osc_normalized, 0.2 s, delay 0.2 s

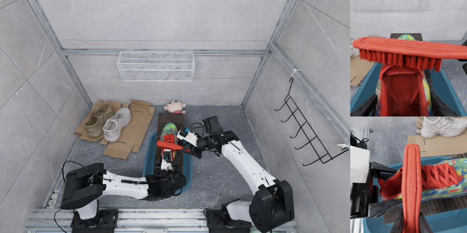R 252 -95 213, 12 77 -63, 96 -24 -11, 19. L 243 -26 155, 97 -4 -23, -4 -100 0, 63. Camera -129 -52 899, 65 -1 -76, 0 -100 1

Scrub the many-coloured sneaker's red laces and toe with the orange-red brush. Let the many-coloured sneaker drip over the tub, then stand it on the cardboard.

[0.163, -0.003, -0.048, -0.009, -0.006, 0.012, 1.00, 0.000, 0.000, 0.000, 0.000, 0.000, 0.000, 0.54]
